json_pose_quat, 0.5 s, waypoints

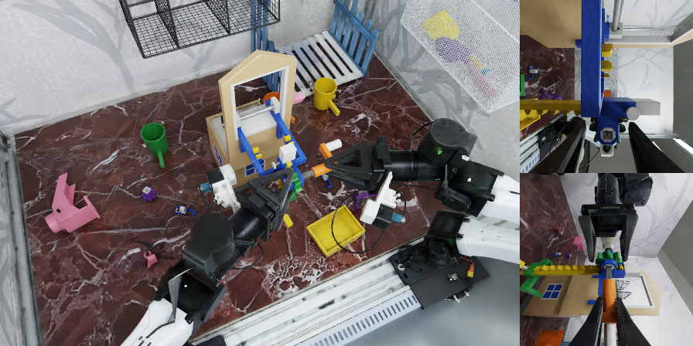R 171 -79 283, 39 92 0, -1 0 100, 17. L 170 11 283, 43 -90 0, 0 0 100, 57. Camera -105 181 857, 47 -21 -86, -40 -92 0
{"right": {"position": [0.171, -0.079, 0.283], "rotation": [0.144, 0.135, 0.693, 0.693], "gripper": 0.017}, "left": {"position": [0.170, 0.011, 0.283], "rotation": [0.689, 0.690, 0.155, 0.155], "gripper": 0.057}}

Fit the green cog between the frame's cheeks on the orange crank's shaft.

{"right": {"position": [0.173, -0.075, 0.285], "rotation": [0.147, 0.138, 0.690, 0.695], "gripper": 0.000}, "left": {"position": [0.168, 0.009, 0.285], "rotation": [0.691, 0.690, 0.152, 0.153]}}
